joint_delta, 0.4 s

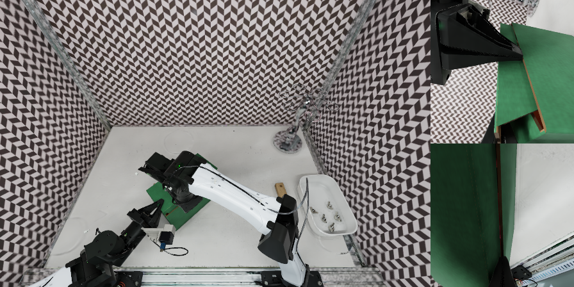R joints 61 116 120 -84 6 109, 215 51 191, 16 11 -98, -72 -66 -19, 0. L joints -57 25 7 16 -26 79, 201 130 196, 86 -52 -4, -13 -14 -98, 4. Camera -42 -53 797, 64 0 -77, 0 -100 -1

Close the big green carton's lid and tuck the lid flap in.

R505465484555509509500 L495501496476534515496
